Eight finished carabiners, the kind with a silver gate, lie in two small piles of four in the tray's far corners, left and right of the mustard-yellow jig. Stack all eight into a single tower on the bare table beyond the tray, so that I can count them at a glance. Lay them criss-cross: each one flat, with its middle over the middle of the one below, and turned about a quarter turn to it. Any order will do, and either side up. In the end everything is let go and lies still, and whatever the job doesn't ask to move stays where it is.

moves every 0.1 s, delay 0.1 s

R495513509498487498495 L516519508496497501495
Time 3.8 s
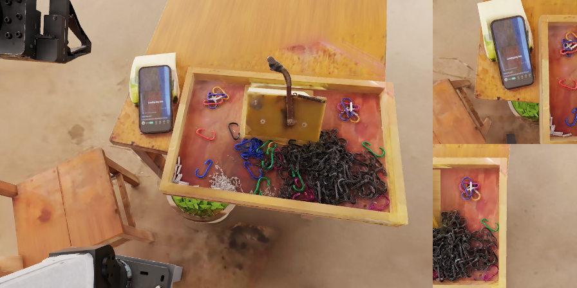C567 R576569294506589545599500487095 L442567313508589545599499485095

R490526518496474496495 L533537516492494501495
R488538526493465495495 L546553524489493501495
R485542531493460495495 L544556530489489501495
R485541532494459494495 L541554533490486502495
R485539530495458494495 L541552533492485502495
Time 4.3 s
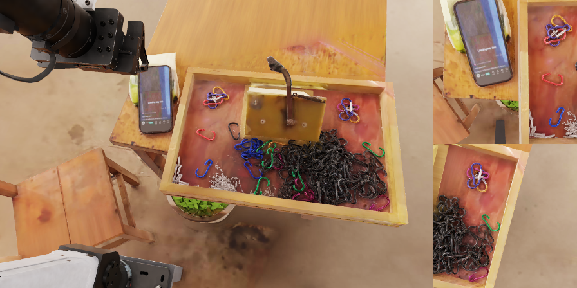C567 R574581301498593537598495517086 L458584318507595531599498484086

R485534532497458494495 L544548535493486501495
R486531533497458494495 L545546536494487500495
R487533532496458493495 L548547534493488499495
R488534531495458492495 L551546534493488498495
R489533530496459492495 L543543525491489499495
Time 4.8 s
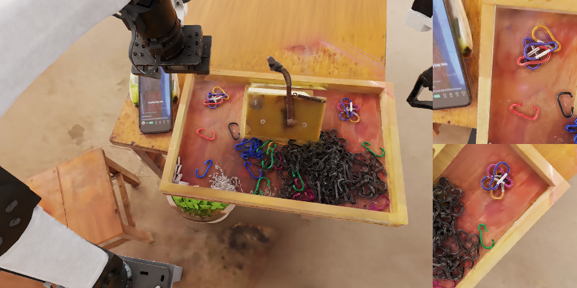C567 R570597312490596525578493562077 L477607329501599516600499494078

R489534529495459492495 L534541517490490501495
R490535525493459493495 L522536509492492501495
R489536522491459493495 L516533504495494500495
R490535517491460494495 L509525500498496500495
R491533512491462494495 L505520500499497500495
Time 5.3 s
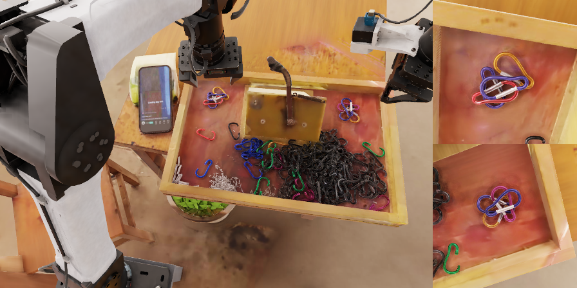C567 R566614324489599512540494591069 L488623336500600507600500502069

R494531505492472496495 L499516499498498501495
R495530501494482497495 L496513500498500501495
R497524497495490498495 L495511499498500501495
R498520496496494499495 L496510497497500501495
R497517494496498500495 L496508496497500502495
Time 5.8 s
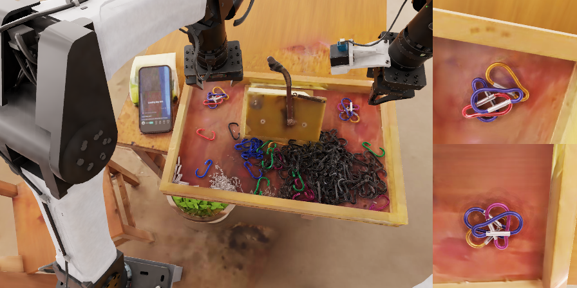C567 R564624329492600505514496599060 L489626337501600508600499503061

R497515492495500501495 L496507497497500502495
R497511492495501501495 L496507496497500502495
R497508492495500501495 L496507497497500502495
R496508491494500501500 L496507497497500502500
R496508490494500501500 L496507496497500502500
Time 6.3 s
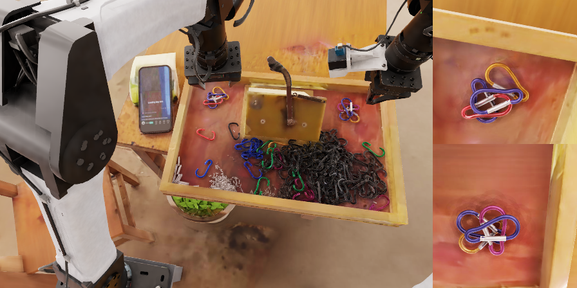C567 R565627329492600506513495599051 L490626337501600508600499503053

R496508490494500501500 L496507496497500502500
R496507490494500501500 L496507496497500502500
R496507490494500501500 L496507496497500502500
R496507489494500501500 L496507496497500502500
R496507490494500501500 L496507496497500502500
R496507489494500501500 L496506497497500502500
R496507489494500501500 L497503497
R496507489494500501500 L497500498
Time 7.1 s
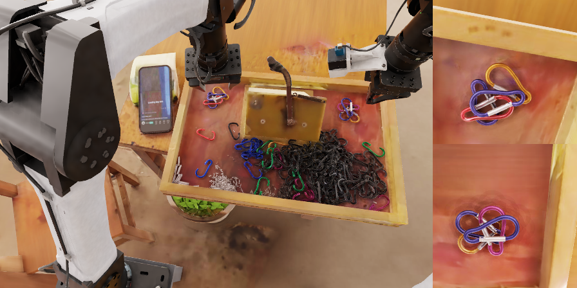C567 R565627329492600506513495599051 L489628336500600507600500503052

R496507490494500501500 L498498499
R496507490494500501500 L498498500
R497506490494500501500 L498498500
R497506490494500501500 L498498500
R497505490494500501500 L498498500
R497505490495500501500 L498498500
R497505490495500501500 L498498500
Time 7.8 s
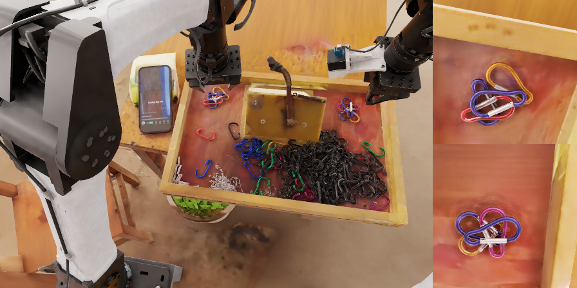C567 R565627329492600506513495599051 L489628336500600506600500503052

R497504490495500501500 L499498500
R497503491495500501500 L499498501
R497503491495500501500 L499498501
R497503491495500501500 L500498501
R497503491495500501500 L500498501
R497503491495500501500 L500498501
R497503492496500501500 L500498501
R498502494497500501500 L500498501
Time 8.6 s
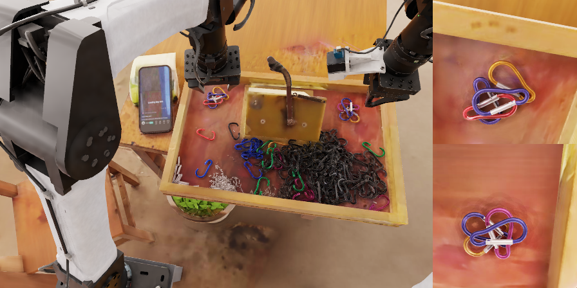C567 R564628328492600503513498599051 L489628336499600506600500503052

R498501496 L500498501
R498501497 L500498501
R499501498 L500498501
R499501498 L500498501
R499501498 L500498501
R499501498 L500498501
R499501498 L500498501
R499501498 L500498501
R499500499 L500498501
R499500499 L500498501
L500498501
L500498501
L500498501
R499495501503509503500 L501498501
R499489503507517505500 L501498501
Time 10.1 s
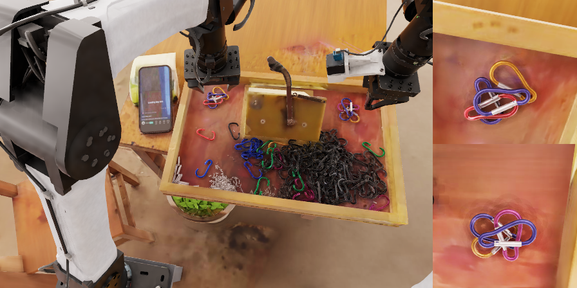C567 R564628327492600501514500599051 L489628336499600506600501503052

R499490504510523507500 L501498501
R498485509513525507500
R500481515516527507495
R500481519517528506495
R500484518516528506500
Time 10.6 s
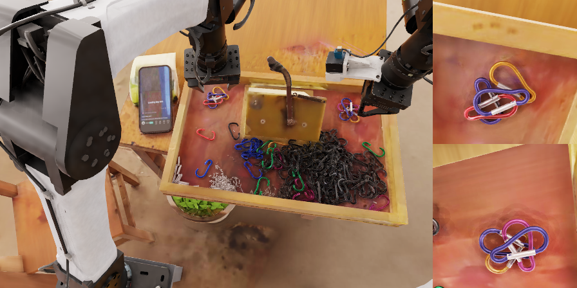C567 R562630324486599506538500593047 L489628336499600506600501503052

R500485518516528507500
R497484519516528507500
R495482520517527507500
R496481521517527507500
R497481522517527507500
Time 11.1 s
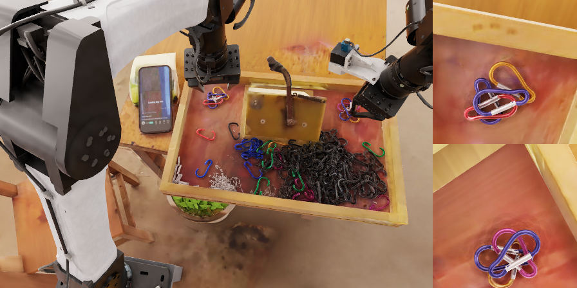C567 R560632325484597518565496576046 L489628336499600506600501503052

R499481522517528506495
R500482521517528504495
R500481521518528504495
R501480522518528504500
R503479523518529504500
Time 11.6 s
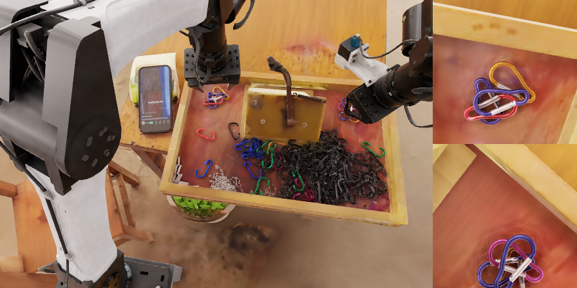C567 R559633325486595530586497551040 L489628336499600506600501503052

R504479524518529504500
R504479523519529504500
R503478523519529504500
R504479523519528504500
R505480524519527503500
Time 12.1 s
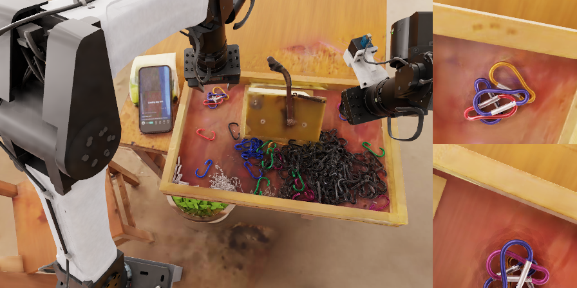C567 R558634326493591540598499520040 L489628336499600506600501503052

R506491521515520502500
R506501519512514500500
R507497519511508499500
R506495518509505499500
R505491516509503498500
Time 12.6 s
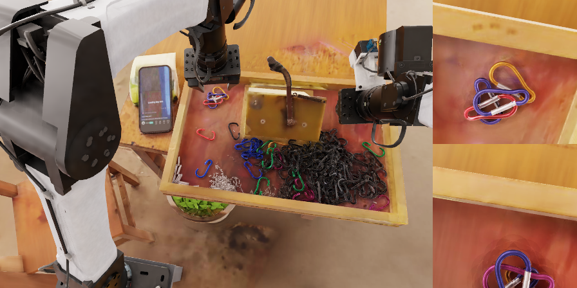C567 R558638328498589545600501502040 L489628336499600506600501503052

R505488516509502498500
R505488515508502498500
R505489514508502498500
R504489514508502498500
R504489514508502498500
R504489514508502498500
R504489513508502498500
R504489513508501498500
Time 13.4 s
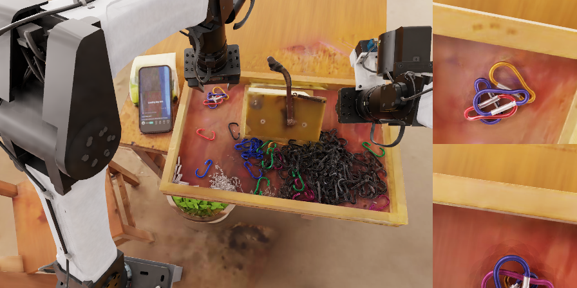C567 R558637329498588547600502501040 L489628336499600506600501503052

R504490512507501498500
R503491510506501498500
R503491510506501498500
R503491510506501498500
R503491510506501499500
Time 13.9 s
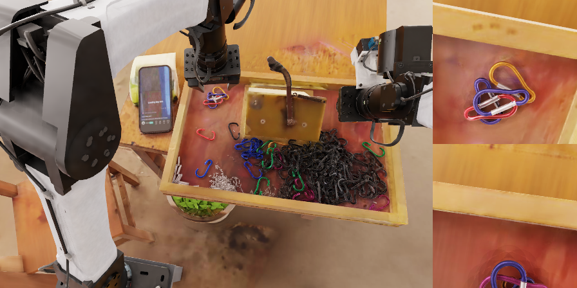C567 R558637329499588548600501500040 L489628336499600506600501503052

R503491509505501499500
R502492509505501499500
R502492509505501499500
R502492509505501499500
R502492509505500499500
R502492509505500499500
R502492509505500499500
R502492508505500499500
R502492508505500499500
R502493507504500499500
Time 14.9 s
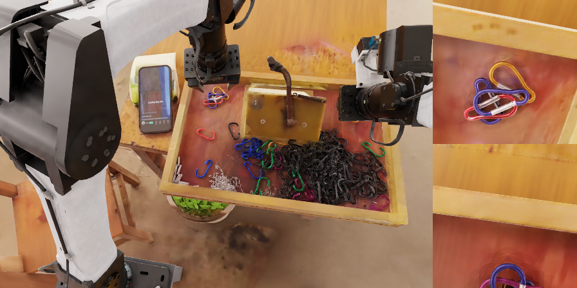C567 R558637330499587549600501500040 L489628336499600506600501503052

R502493507504500499500
R502493507504500499500
R502493507504500499500
R502493507504500499500
R502493507504500499500
R502493506504500499500
R502494505503500499500
R502495503
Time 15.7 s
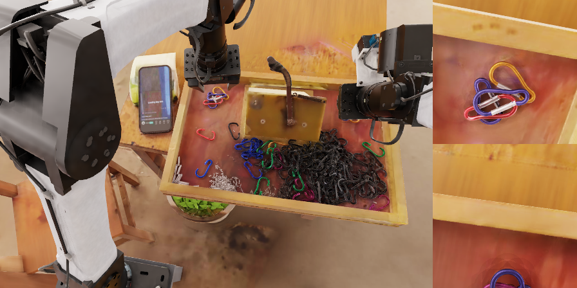C567 R558636331499586550600501500040 L489628336499600506600501503052

R502496502
R501496502
R502496502
R501496502
R501496502
R501496502
R501498503
R501500503
R501503503
R501505503
R501508502
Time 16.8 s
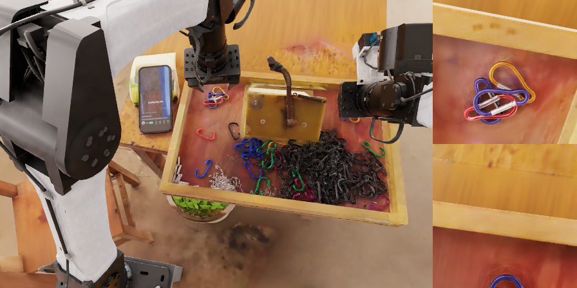C567 R559635332500585552600500500040 L489628336499600506600501503052

R501511501
R501510500
R501508499
R501506498
R501506498
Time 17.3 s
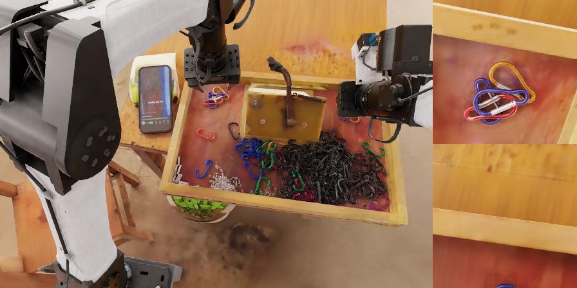C567 R559637333500585553600500500040 L489628336499600506600501503052

R501506498
R501506498
R501507497
R501507497
R501507497
R501507497
R501507497
R501506497
R500504498
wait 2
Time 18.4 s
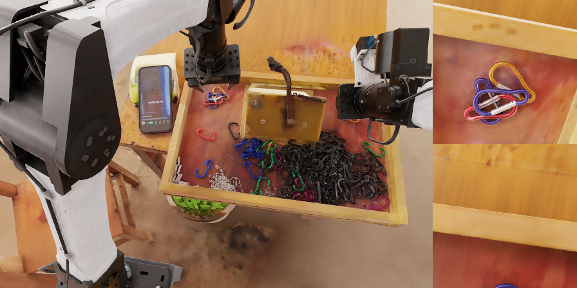C567 R559638333500585552600500500040 L489628336499600506600501503052

hold
R500501500
R500503500
R500503500
hold
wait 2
